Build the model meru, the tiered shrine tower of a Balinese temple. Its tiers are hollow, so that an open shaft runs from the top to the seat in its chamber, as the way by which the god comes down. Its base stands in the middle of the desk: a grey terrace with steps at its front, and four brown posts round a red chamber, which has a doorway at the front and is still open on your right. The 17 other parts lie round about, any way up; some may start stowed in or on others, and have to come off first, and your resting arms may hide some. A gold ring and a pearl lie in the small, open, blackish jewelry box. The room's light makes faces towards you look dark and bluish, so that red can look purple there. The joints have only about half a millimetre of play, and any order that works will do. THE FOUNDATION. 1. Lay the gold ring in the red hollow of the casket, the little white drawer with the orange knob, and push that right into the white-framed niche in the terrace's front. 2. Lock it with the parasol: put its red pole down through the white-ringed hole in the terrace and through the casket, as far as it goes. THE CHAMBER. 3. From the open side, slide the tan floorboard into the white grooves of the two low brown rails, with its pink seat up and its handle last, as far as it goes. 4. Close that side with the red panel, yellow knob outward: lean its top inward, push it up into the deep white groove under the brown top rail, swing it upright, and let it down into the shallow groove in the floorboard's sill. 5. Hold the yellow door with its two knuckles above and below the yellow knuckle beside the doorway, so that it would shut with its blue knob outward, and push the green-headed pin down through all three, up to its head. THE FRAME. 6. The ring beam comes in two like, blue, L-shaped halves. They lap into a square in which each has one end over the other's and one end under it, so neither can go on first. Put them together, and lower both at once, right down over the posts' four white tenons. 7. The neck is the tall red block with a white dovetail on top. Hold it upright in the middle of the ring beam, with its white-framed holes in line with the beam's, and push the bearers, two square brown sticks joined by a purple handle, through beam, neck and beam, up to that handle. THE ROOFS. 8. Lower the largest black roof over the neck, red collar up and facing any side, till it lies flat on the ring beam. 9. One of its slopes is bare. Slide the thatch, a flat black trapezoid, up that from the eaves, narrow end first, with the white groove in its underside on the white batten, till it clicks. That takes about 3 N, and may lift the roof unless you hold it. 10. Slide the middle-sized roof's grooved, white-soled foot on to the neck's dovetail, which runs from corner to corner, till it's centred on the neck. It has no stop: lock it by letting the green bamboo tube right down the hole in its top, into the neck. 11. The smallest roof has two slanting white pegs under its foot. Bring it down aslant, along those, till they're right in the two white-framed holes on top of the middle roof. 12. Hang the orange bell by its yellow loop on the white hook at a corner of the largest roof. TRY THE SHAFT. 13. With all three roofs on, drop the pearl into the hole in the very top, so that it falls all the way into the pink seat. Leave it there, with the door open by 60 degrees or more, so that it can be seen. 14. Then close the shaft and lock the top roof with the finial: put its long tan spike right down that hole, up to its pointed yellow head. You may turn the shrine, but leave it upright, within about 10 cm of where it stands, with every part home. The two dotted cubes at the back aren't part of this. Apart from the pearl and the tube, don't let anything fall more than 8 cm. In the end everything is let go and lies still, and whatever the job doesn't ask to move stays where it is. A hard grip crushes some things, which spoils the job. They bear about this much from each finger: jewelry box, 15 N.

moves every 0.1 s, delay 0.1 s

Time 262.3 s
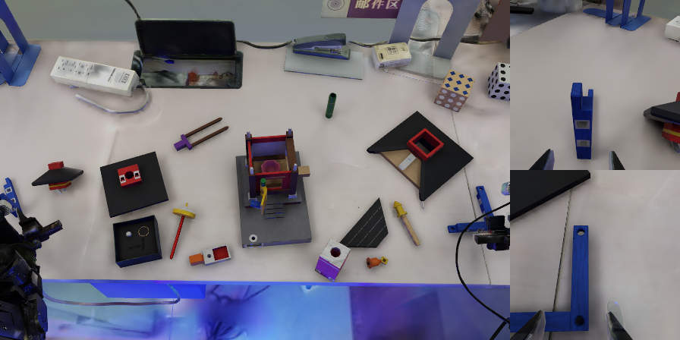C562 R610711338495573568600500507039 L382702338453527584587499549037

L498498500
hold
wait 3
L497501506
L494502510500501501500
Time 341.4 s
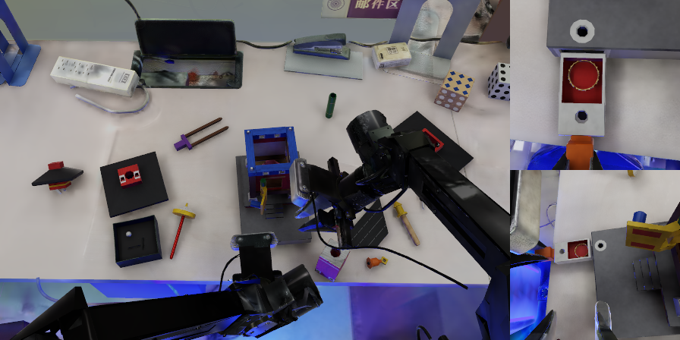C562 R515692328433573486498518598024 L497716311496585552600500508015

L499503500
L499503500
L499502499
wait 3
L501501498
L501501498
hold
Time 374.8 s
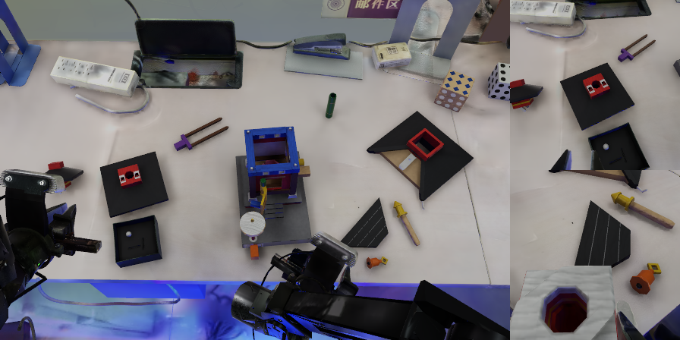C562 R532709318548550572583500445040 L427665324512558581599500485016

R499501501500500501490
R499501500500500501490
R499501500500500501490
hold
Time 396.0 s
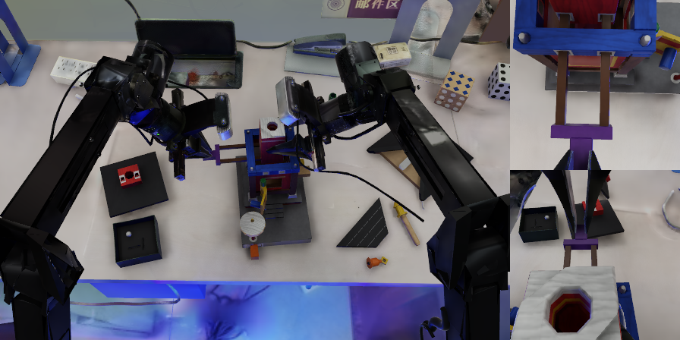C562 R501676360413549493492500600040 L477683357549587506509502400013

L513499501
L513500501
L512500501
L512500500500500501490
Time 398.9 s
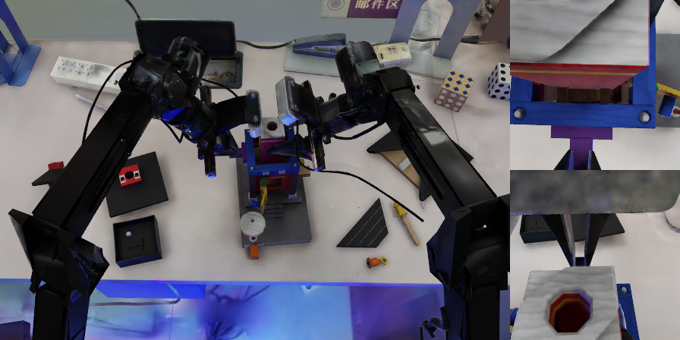C562 R501676360413549493492500600040 L488683358548588507509503400013

hold
hold
hold
R501500501500500500514 L501500500500501499514
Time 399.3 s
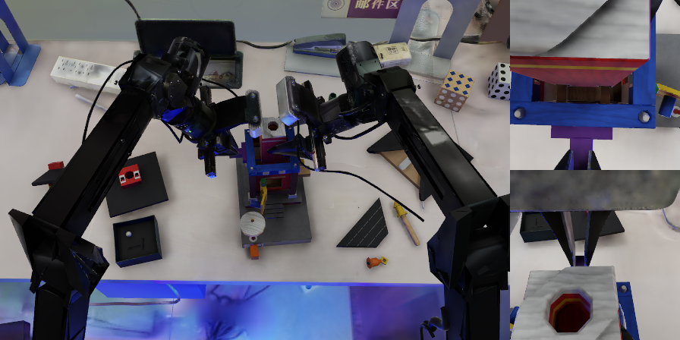C562 R502676360413549493492500600040 L488683358548588507509503400013

R500500500500500500514 L501500500500501499510
R500500501501500500510 L501500500500501500507
L494500499
L492502499
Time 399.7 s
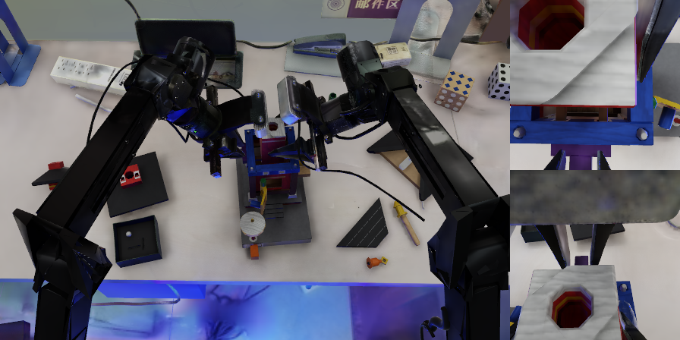C562 R502676360413549493492500600052 L491682358550586506507503400022

L493502499
L496502500
L498501499
hold
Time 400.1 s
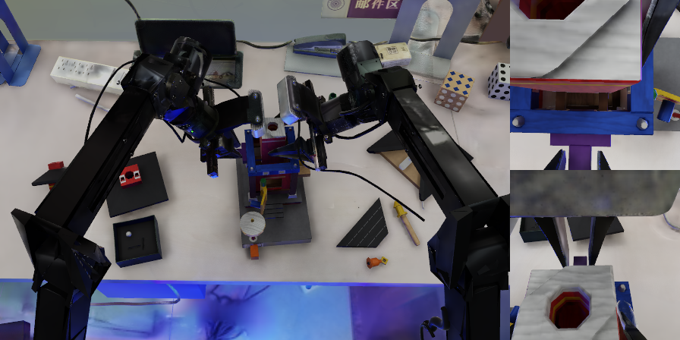C562 R502676360413549493492500600052 L489683358549587506508503400022

hold
hold
R510495501 L496494500
R520490501 L492488500
R529484496501499497500 L490484500
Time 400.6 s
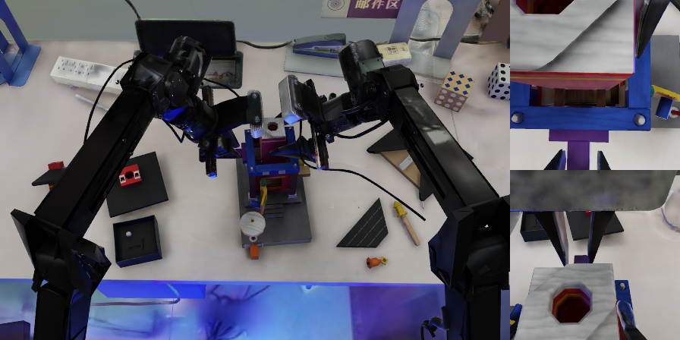C562 R505674360413550494493499600052 L488680358548587506508503400022

R531481490502498494500 L490486499
R524485488502498494500 L493490498
R522494480505497489500 L497496498
R523499473508496484500
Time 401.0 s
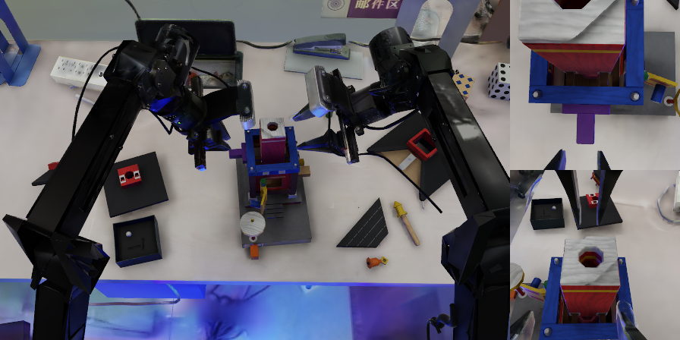C562 R515668357417556494490496599052 L485676358548588507508503400022

R522503469509494481505
R519506469509493481505
R517511470508492481508
R518511471508492481505
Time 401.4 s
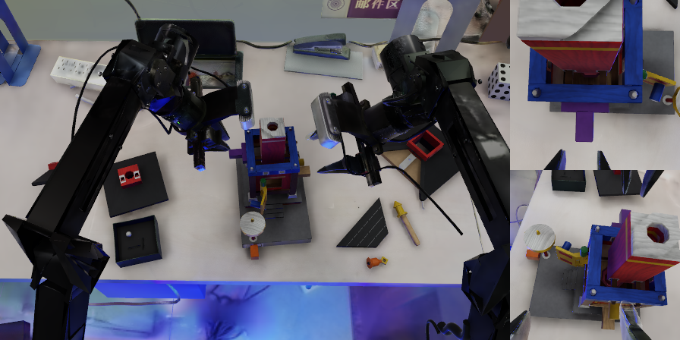C562 R522669345432573495480488597059 L485676358548588506508503400022

R520511471508492481508
R521511472508492481506
R522512473508492481508
R523512474508492481506
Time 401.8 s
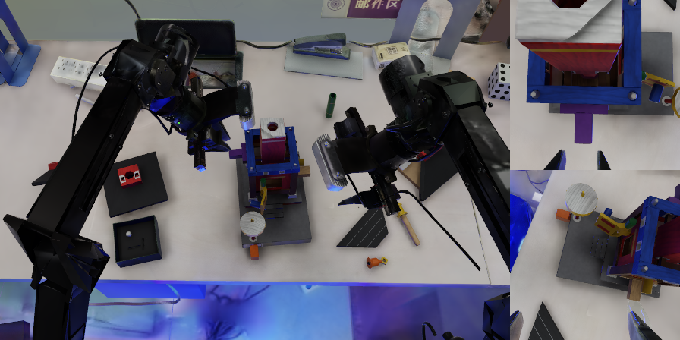C562 R529672333451587498467484593069 L485676358548587506508503400022

R524512476508492481508
R525512477508491482506
R525514480508491481508
R525515482508491481505
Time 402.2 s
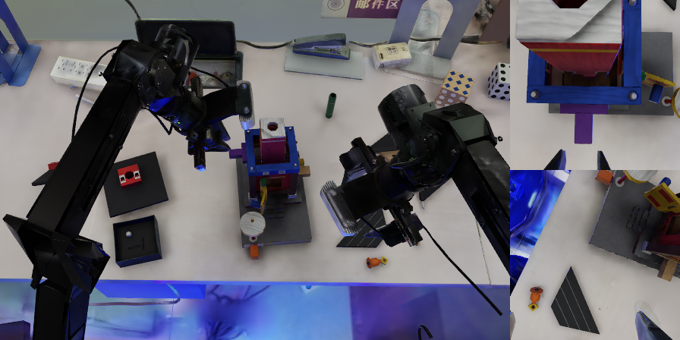C562 R537676324471596502453484587079 L485676358548587506508503400022

R525517487508491481505
R525517490508491481500
R523520497507490481500
R521523501507490481500
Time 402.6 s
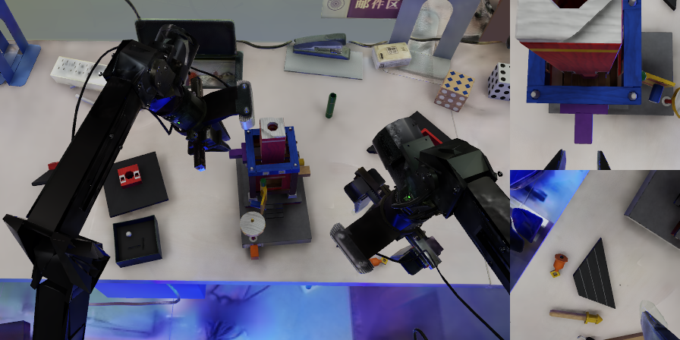C562 R545682318492599509440488579083 L485676358548587506508503400022

R514528511506492483500
R508530519506493485500
R504527520504494488500
R501527519503495490500
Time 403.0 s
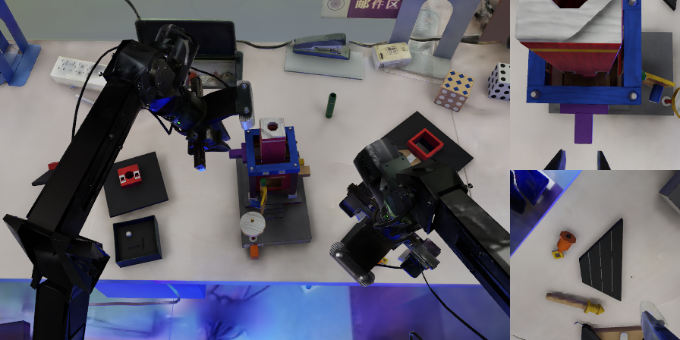C562 R548693323507599515431494572083 L485676358548587506508503400022

R500526518503496492500
R500525516502497493500
R501520514502498494500
R501513509502498495500
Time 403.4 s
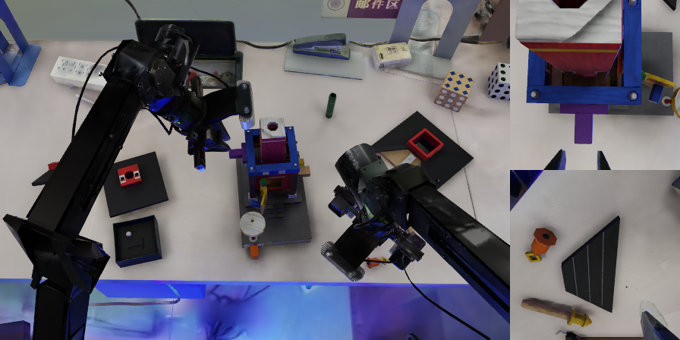C562 R547702328513598517428497570083 L485676358548587506508503400022

R503511506501499495500
R503511505500499496500
R504512504500499496500
R504510504501499496500
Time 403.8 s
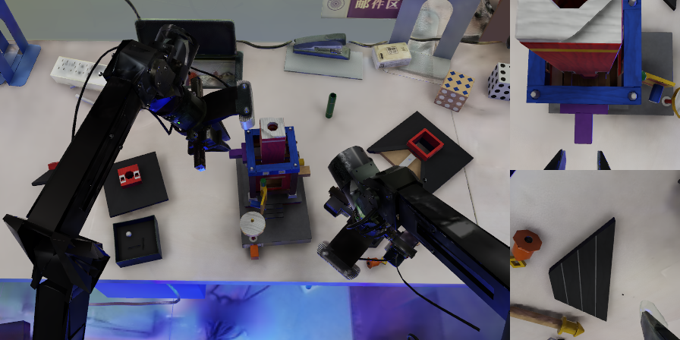C562 R546706330514597518427498569083 L485676358548587506508503400022

R505509504501499496500
R505508503500500496500
R505509503500500497500
R504508503500500497500
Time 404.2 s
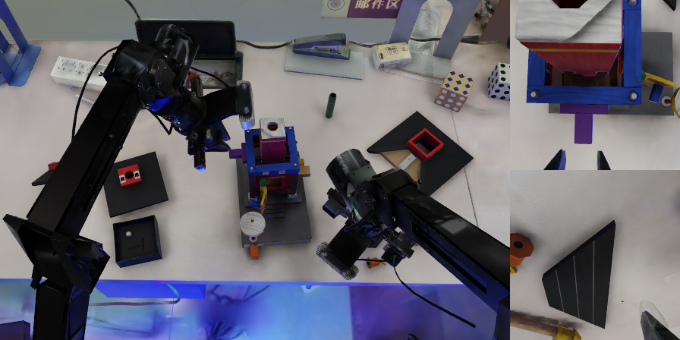C562 R547709331515597519427498568084 L485676358548587506508503400022

R504505502500500497500
R504502501500500497500
R505501500500500497500
R505501500500500497500
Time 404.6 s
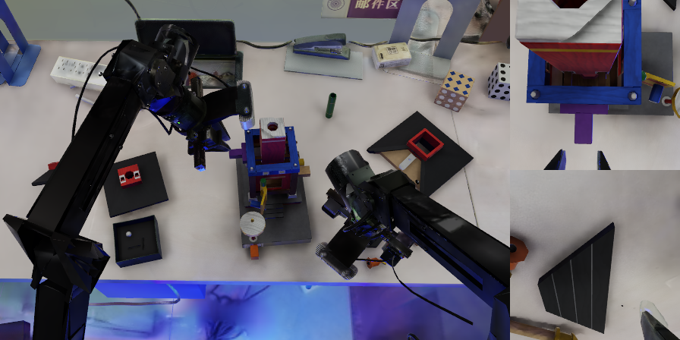C562 R547710332516597520427498568084 L485676358548587506508503400022

R503501500
R502501499
hold
hold
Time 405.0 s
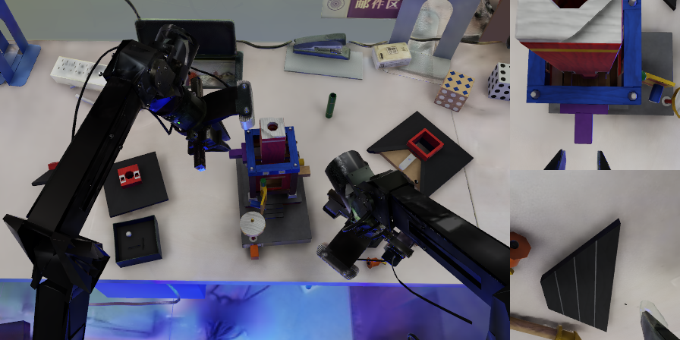C562 R548710332517597519427499568083 L485676358548587506508503400022

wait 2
R501507501
R502512502
R502512503
R501509504
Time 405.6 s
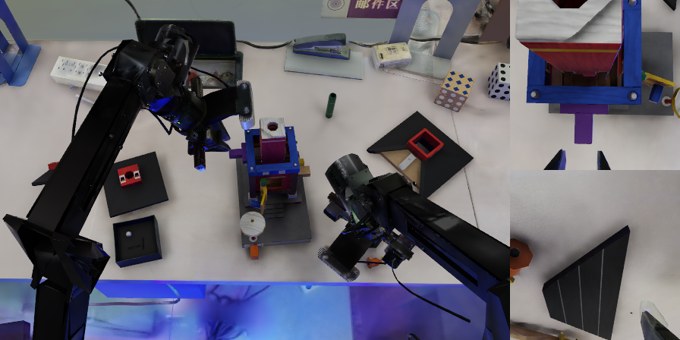C562 R549714331518597519427501568084 L485676358548587506508503400022

R500508504
R501508504
R501507504
R500507503
